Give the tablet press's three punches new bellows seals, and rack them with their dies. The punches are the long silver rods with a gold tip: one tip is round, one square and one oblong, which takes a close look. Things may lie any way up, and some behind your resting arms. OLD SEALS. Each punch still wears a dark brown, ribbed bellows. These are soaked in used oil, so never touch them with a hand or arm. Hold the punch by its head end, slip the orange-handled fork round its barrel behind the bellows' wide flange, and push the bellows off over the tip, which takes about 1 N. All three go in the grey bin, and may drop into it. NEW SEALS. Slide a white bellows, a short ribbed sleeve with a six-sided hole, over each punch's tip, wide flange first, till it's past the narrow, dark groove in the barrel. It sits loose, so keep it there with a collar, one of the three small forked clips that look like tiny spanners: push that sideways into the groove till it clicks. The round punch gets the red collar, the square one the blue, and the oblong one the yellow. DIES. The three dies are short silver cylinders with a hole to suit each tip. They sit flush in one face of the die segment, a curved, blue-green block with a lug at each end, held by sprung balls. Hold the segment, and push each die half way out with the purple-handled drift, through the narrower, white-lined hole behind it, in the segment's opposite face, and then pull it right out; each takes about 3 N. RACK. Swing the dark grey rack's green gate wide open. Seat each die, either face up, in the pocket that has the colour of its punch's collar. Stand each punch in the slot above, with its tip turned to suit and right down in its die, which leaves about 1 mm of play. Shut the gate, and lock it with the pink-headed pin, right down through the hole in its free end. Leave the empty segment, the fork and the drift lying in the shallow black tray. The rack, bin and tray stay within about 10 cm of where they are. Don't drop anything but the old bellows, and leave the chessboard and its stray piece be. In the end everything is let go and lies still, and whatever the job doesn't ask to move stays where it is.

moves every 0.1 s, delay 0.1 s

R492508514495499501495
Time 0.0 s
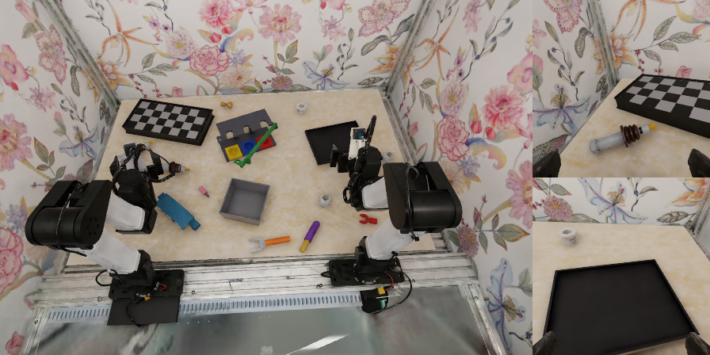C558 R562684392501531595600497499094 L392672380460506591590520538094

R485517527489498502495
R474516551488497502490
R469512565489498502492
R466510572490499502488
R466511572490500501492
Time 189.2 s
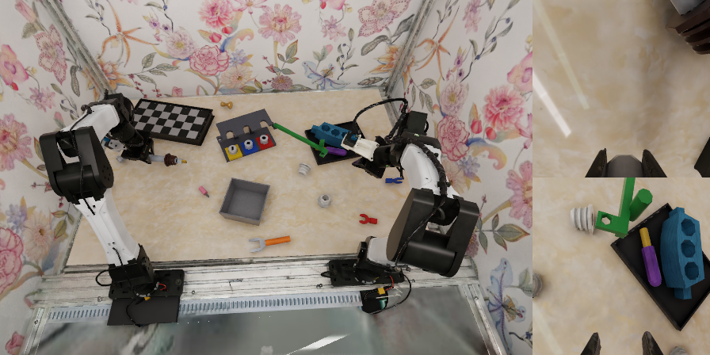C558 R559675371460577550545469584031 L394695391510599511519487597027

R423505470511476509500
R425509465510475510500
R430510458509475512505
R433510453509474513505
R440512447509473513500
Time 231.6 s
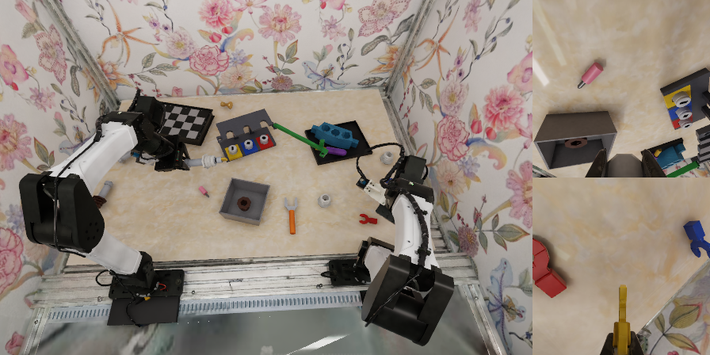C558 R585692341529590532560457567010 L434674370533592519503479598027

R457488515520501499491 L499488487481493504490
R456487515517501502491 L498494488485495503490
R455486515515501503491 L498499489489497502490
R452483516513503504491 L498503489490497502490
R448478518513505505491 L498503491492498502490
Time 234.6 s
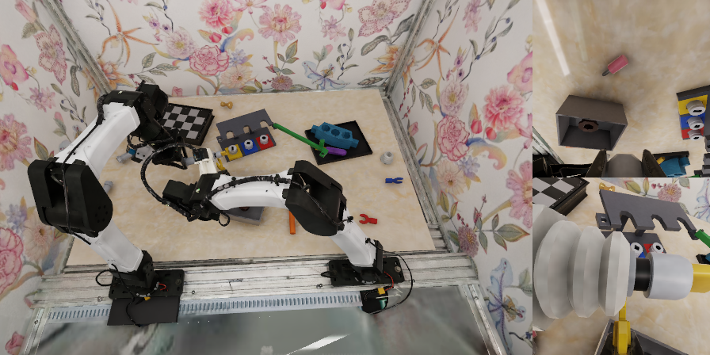C558 R463675364511550586594468507010 L434669367530595503497497600027

R501503501
R501504500
R501502500
hold
hold
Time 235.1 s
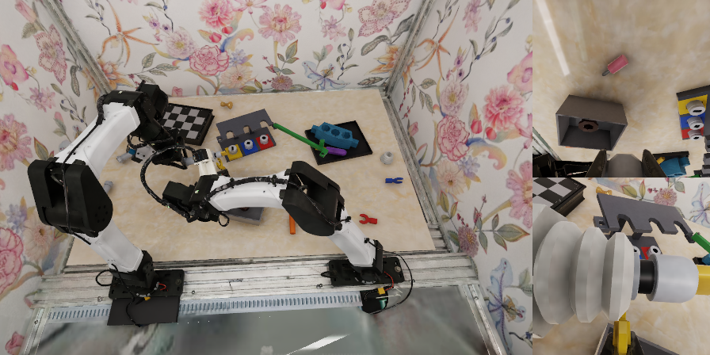C558 R463676364513547587594466505010 L434669367530595503497497600027

hold
hold
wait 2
R499493501501501503491
R499487503502502506491
R499488503502502506491
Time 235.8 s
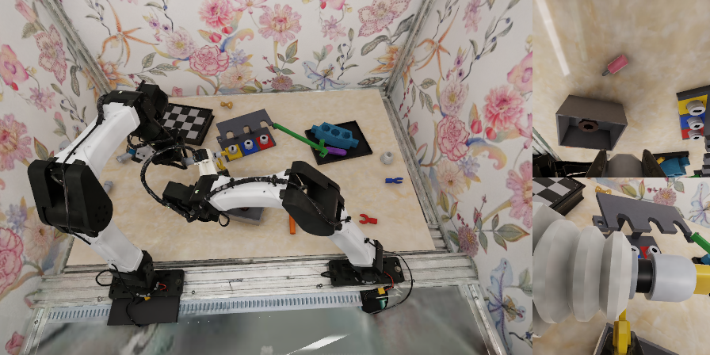C558 R463675364513547587594466505010 L434669367530595503497497600027

R500490502501501504491
R501492502501501503491
R501492502
R501492502
R501492502
R501492502
R501492501
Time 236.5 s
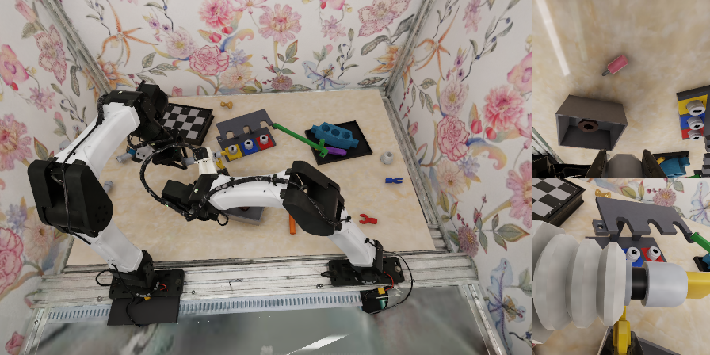C558 R463675365512547587595468503010 L434669367530595503497497600027

R500492501
R500493500
R500496500
hold
hold
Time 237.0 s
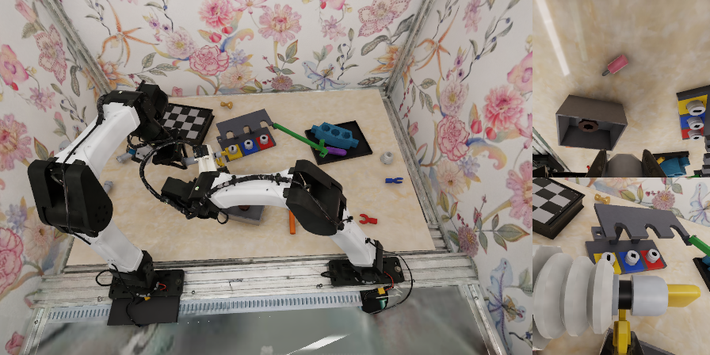C558 R463672365512547588596471503010 L434669367530595503497497600027

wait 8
R499500500
R499498501500500501491
R498496502
R497494502501500503491
R496492503501500503491
R495490503501500504491
R496490503501500504491
R496491503501500503491
R497492502
R496493502
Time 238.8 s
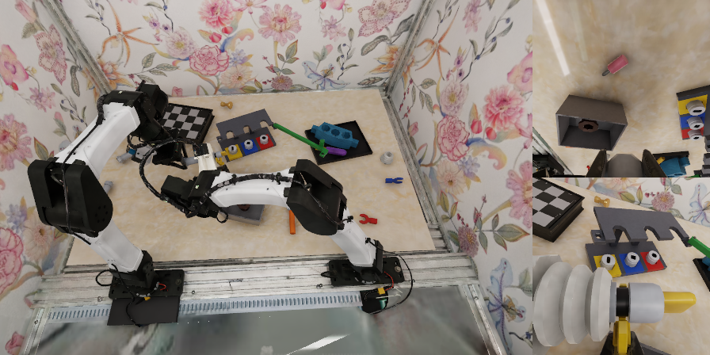C558 R463671366512546588596472502010 L434669367530595503497497600027

R497493501
R497493501
R497494501
R498495501
R499497501
R499498500
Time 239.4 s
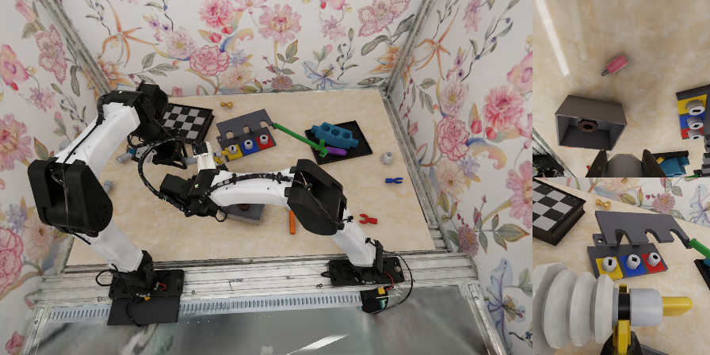C558 R462670366511546588596473502010 L434669367530595504497497600027

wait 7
R498495502500500502491
R497491503501501504491
R495488504501501505491
R495487504501501505491
R497492502501501503491
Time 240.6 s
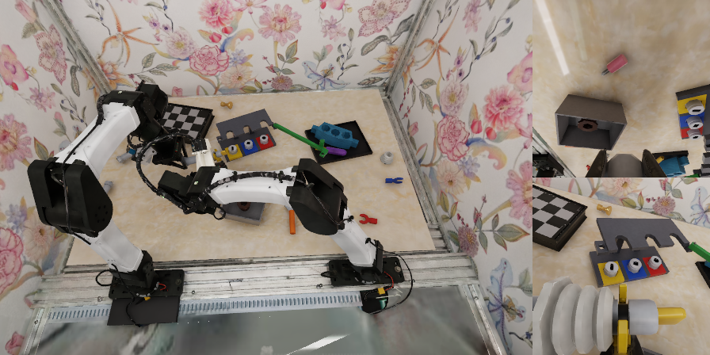C558 R461668367510546588597476502010 L434669367531595504496497600027

R497493502501501503491
R496494502502501504491 L499501499
R496495502502501504491
R496495502502501504491
R496495502502501504491
R496495502502501504491
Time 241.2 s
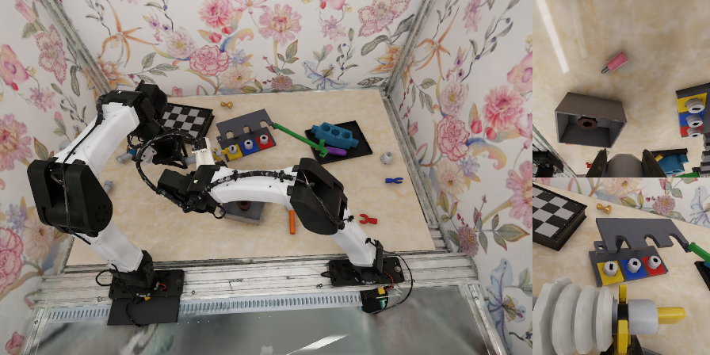C558 R462667367510547588597475502010 L434669367532595504496497600027

R496495502502500503491
R496495502502500503491
R497496502502500502491
R497496501
R498496501
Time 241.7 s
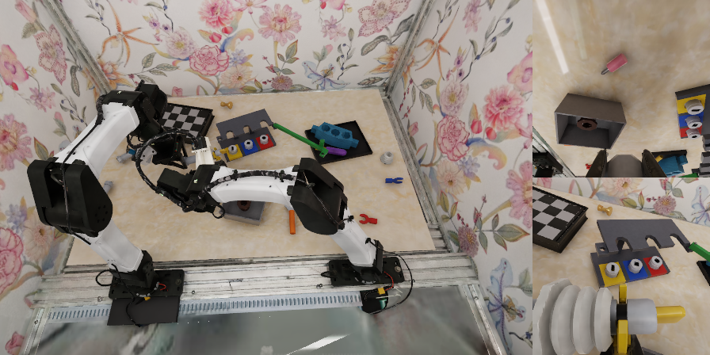C558 R461667367509547588597477502010 L434669367531595504496497600027

R499497501
R499498501
R500498501
R500498501
R500498501
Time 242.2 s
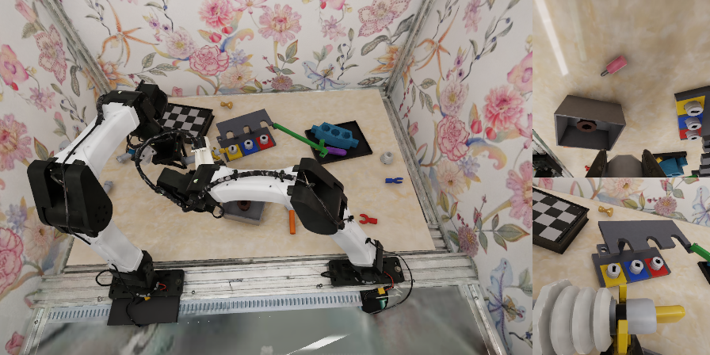C558 R461667367509546588597478502010 L434669367530595504496497600027

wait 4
R500502498
R500505496500500499491
R501505497500500499516
R502505498500500499516
R502505498500500499514
R502509496498499498500 L503499498
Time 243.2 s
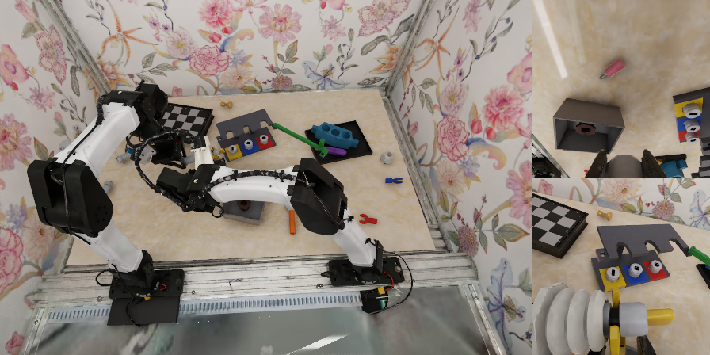C558 R461666367509544589598478501024 L433669367528596505496496600027

R501523485494495494500 L503499497
R501538473490491490500 L503499497
R516536469484486490500 L502499501501501499490
R531534468478483491500 L502498509504502499490
R548519473474479497500 L500480514518503498490
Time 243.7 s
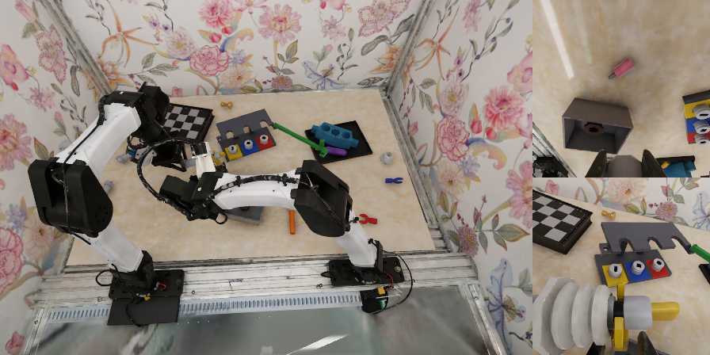C558 R462667363505544590597478506025 L434670365528596501499499600027

R553505477473477503500 L495462515530504499490
R555502487476473508500 L491435512546506499490
R548508492479468510500 L490411513558508500490
R527537512481464504500 L491400517567510502490
R505559530482461498500 L493398524571511505490
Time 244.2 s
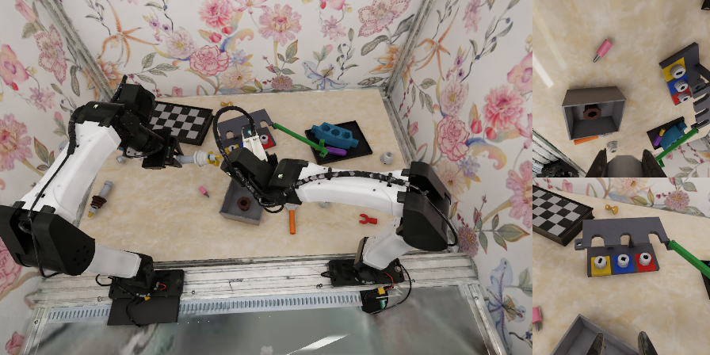C558 R489656364480553582597498525025 L435653360533589531512464593027

R485579543485457493500 L498415529570513510490
R476590543487453492500 L503427533569513514490
R478593538490452494505 L507441535567512518490
R482589536492454496505 L509445536566509518490
R488583525492461498500 L509443535566505517490
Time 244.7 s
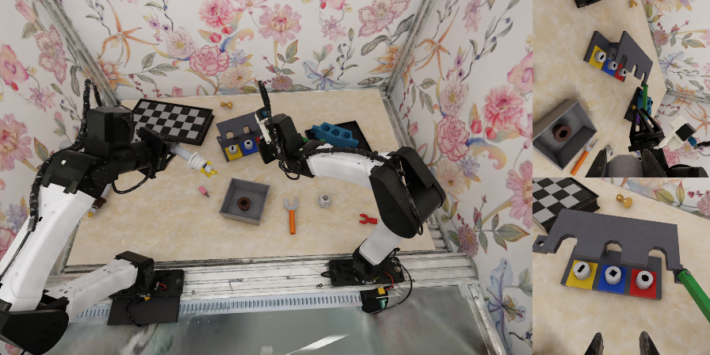C558 R494671390463558572588497548027 L438638358538563568539422550027

R491577517490468500500 L509437533566502515490
R486553500491474502500 L507432531565498513490
R482534487491479503500 L505428528563495511490
R481525477491482503500 L503426525561492509490
R482526475489484503500 L501425522558489508490
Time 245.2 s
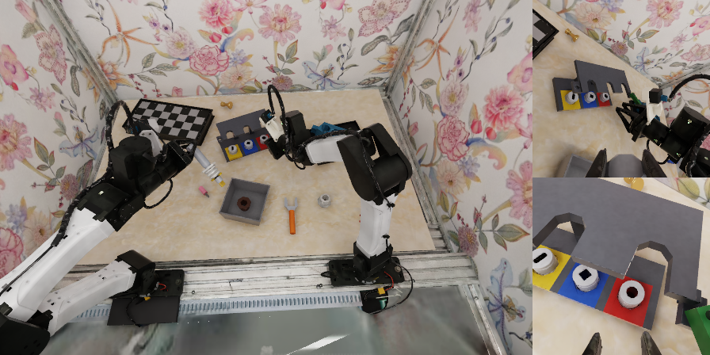C558 R496690406451560564575492565029 L447642364541531586570429492027

R485529474487486502500 L500426519555486506490
R487532473486487501500 L498429517552484505490
R488531474486489501500 L496431514549482503490
R491527477487490501500 L494432512546480502490
R492519481490492501500 L500451515538481503490
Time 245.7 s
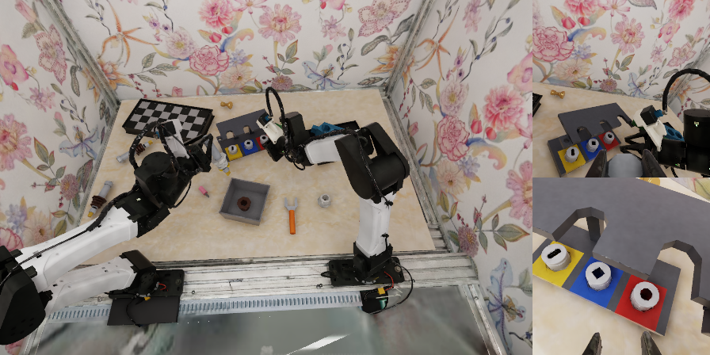C558 R494692404447560560571494570029 L455641369538507592585458468027

R493510485494494502500 L506470518531483504490
R495504490497496502500 L510495522522485506490
R497502494498498501500 L512510525516486506490
R499502496 L513518527512488505490
L516520529510489504490
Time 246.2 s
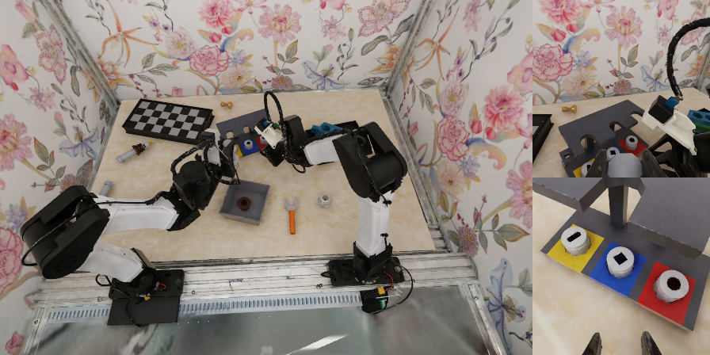C558 R492696400443565551566500575029 L468658377533504594594496467027

L506502539511487497490
L496490547512485493490
R501499501 L485469549515484487490
R501498502 L478464548515483485490
R501498502 L478464534513486486490
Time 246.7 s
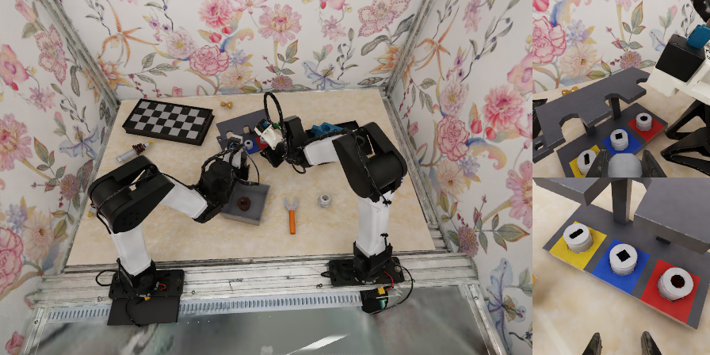C558 R492697399443565550566501575029 L474675388526512596596510473027

R501499502 L482465522512489487490
R501498501 L485465515512491487490
R501499501 L486465513512491487490
R501499501 L486465513512491487490
R501499501 L486465513512491487490
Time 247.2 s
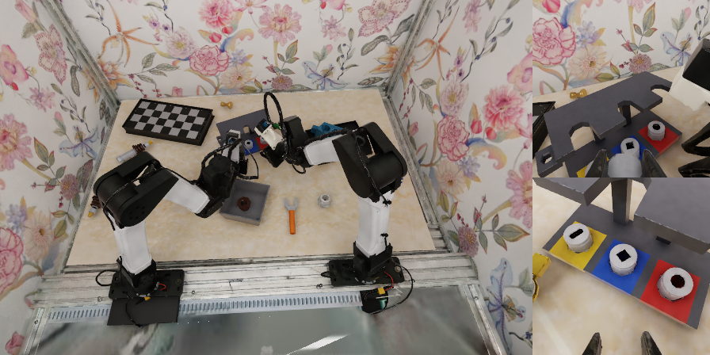C558 R492697399443565550566501575029 L472675392522511597597510477027

R501499501 L488465512512493487490
R501499501 L492468508511495488490
R500498501 L497473504509498490490
L500479501507500492490
L501485500505501494490
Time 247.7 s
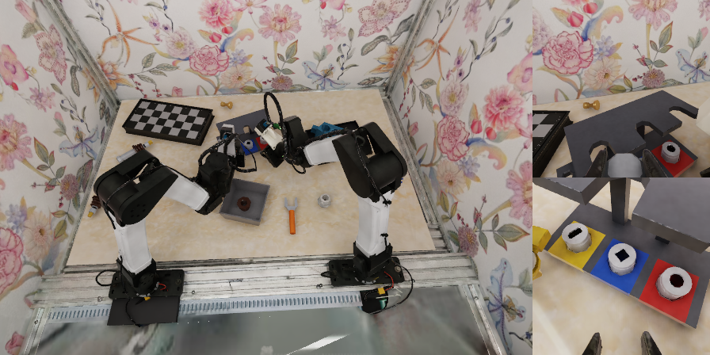C558 R493697399443565550566500575029 L468670395515503599599506485027

L501489499504501496490
L501493499502501497490
L501497499
L501499500
L501500500
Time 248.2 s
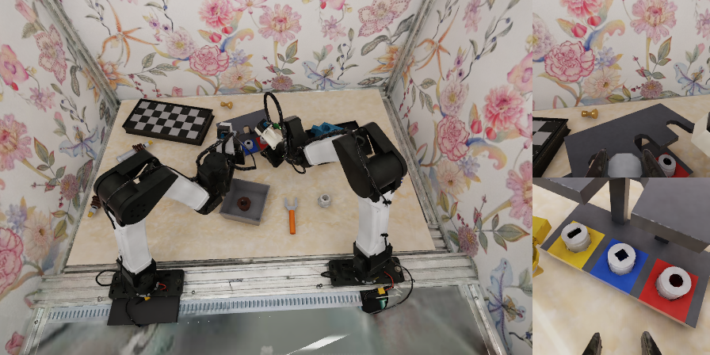C558 R493697399443565550567500575029 L468667395515498599599501485027

hold
L499497503502499500490
L497494506504498500490
L497495509505497500490
L496500511504497501490
L498504508502497502490
L498504504501498503490
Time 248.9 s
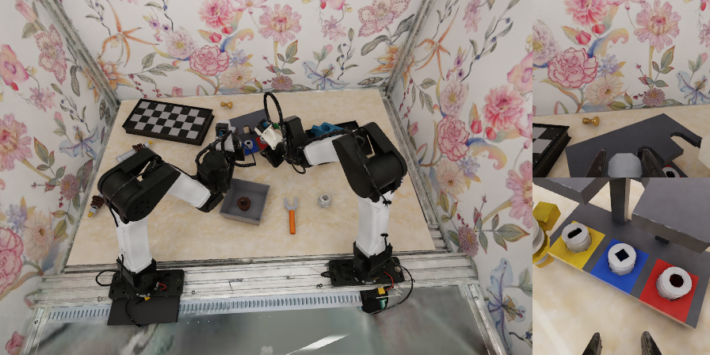C558 R493697399443565550567500575029 L467665398513494599599500487027

L499502502
hold
L500502501
L500503501
L500503501
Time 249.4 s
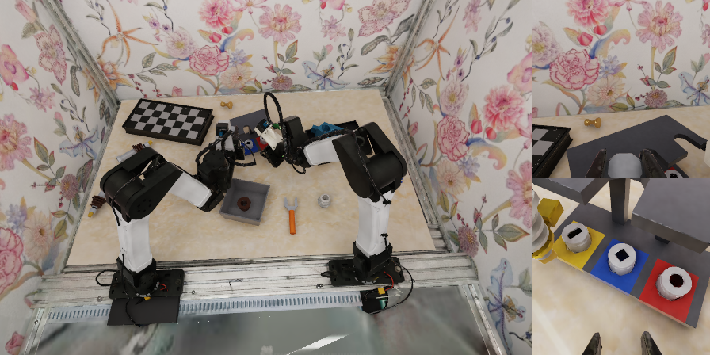C558 R493697399443565550567500575029 L467665398512493599599500488027

L500503500
hold
hold
hold
hold
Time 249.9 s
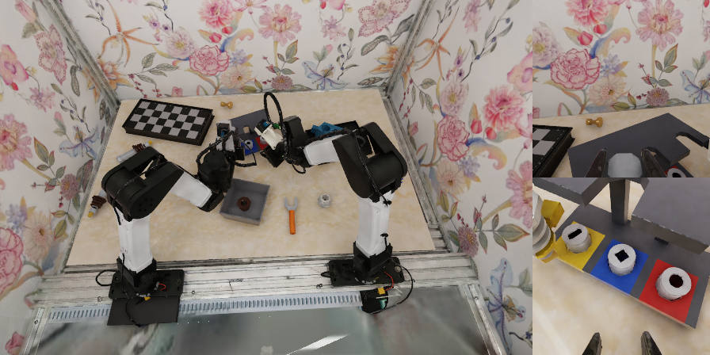C558 R493697399443565550567500575029 L467666399512494599599502488027

hold
L499501503
L497501507500499500490
L494501512501497499490
L492500515501496499490
L492499516501496499490
L492498515501496499490
L493498513501497499490
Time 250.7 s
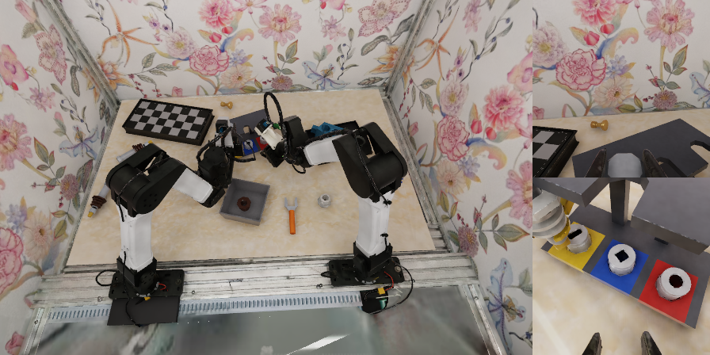C558 R493697399443565550567500575029 L465666403509493599600502492027

L494500511
L496502506
L499501503
hold
hold
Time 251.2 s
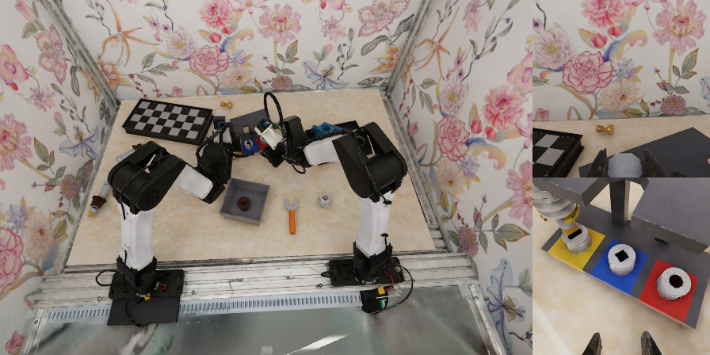C558 R493697399443565550567500575029 L463666406505491600600501495027

L501502501
L502504501
L502506502
L502506502499500500490
L502506501
L502506501499500501490
L502509502
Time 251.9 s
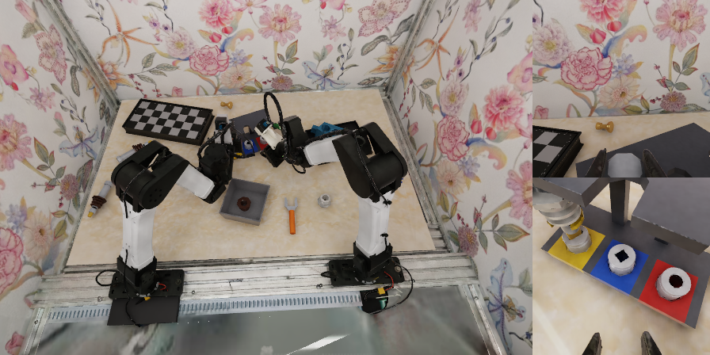C558 R493697399443565550567500575029 L463668407505492600600502495027

L502510502498500501490
L502507501
L502503500
L502502500
L502501500
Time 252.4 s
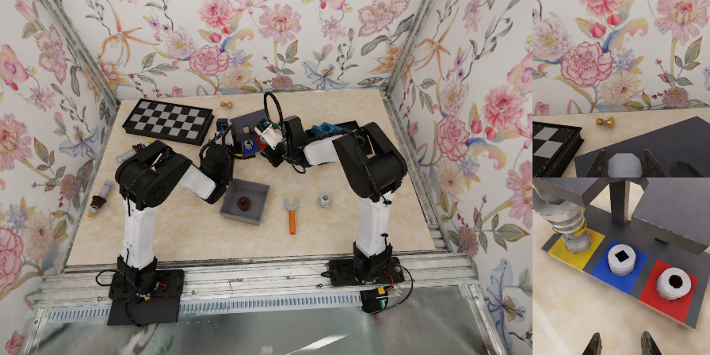C558 R493697399443565551567500575029 L463670408504494600600503496027

L502501500
L502501500
L502501500
L502501500
L502501500
L502501500
hold
R508491490496509502500 L501501500500501500514
R515482479492519504500 L501501500500501500511
R525473458488530508500 L501501500500501500510
R532473443485538510500 L499504499
R536489430481544511500 L498503485498502502500
R538503425478549512500 L499500472497503502500
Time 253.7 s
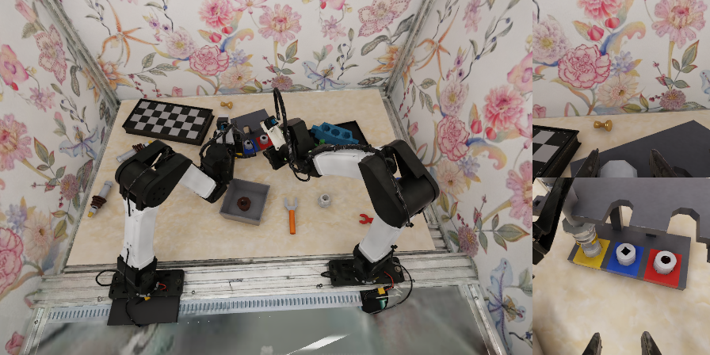C558 R497682386449562559582513556029 L464670408505493600600502495038

R540516423479549513500 L499504459492507501500
R543522423482549513500 L503501453489510498500
R543521425488542514505 L479503461482506493500
R541517427493536515505 L454512469476501490500
R536522429496523513500 L433522479471493485500
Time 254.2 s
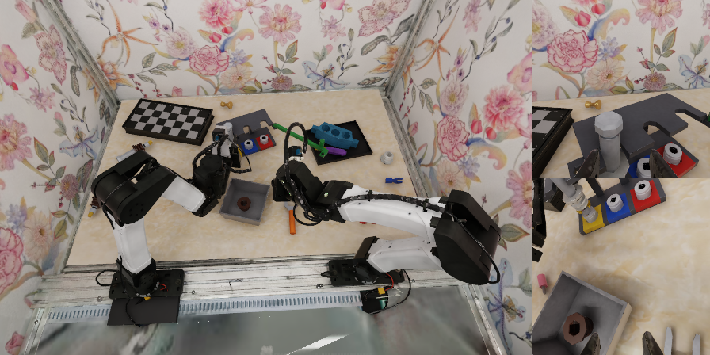C558 R504679353461564566591540514033 L463670393515504599599498485038

R530527431498512511500 L424531485467488482500
R528543446499503497500 L426540485464484479500
R526553460500499485500 L428546482462482477500
R524547487502504477500 L429547478462478474500
R523540504503508474500 L430546475462474472500
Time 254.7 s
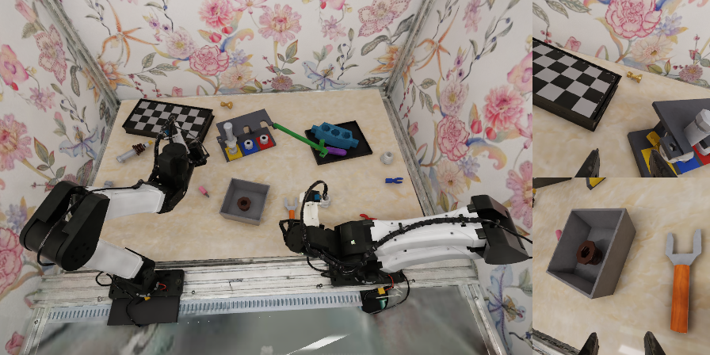C558 R507686326452562562584553512034 L436671391504527596595471504038

R520524512504509482500 L432540475462470470500
R514509511504507490500 L434532476464466468500
R510499509505505496500 L436527475464461467505
R510499508505504496500 L438527473463458466505
R511500508505503495500 L441528478462456465500
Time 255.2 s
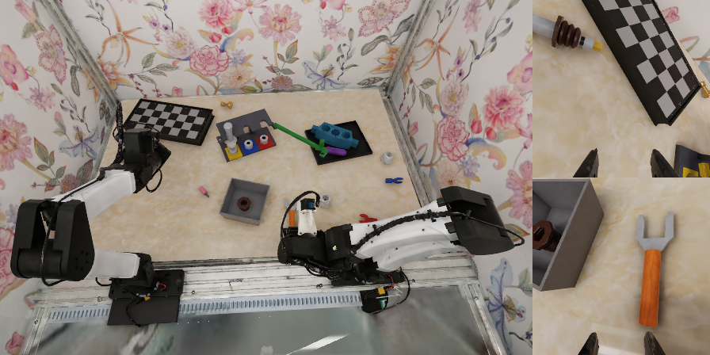C558 R511696325467570563593536509034 L404680386486566574560446559041

R511501508504503494500 L442529481462455465500
R510502507504502495500 L448527488464456466500
R507502505503502496500 L454523493467458468500
R504502502502500497500 L460520497470460470500
R503503500 L463518498473462472500
